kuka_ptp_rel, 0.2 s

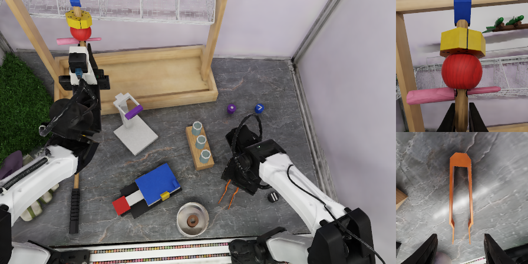R joints 20 80 51 -61 0 50, 205 -232 67, 0 -1 -100, -52 -86 1, 58. L joints -25 91 54 58 -29 17, 457 177 362, 95 8 30, 12 -99 -11, 12. Camera 5 -6 865, 42 -13 -90, -6 -99 11

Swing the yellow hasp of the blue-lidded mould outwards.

R: GRIP(57.9)
L: PTP_REL {A1 2.55, A2 5.83, A3 5.81, A4 4.96, A5 1.81, A6 -0.49}
L: GRIP(0.0)
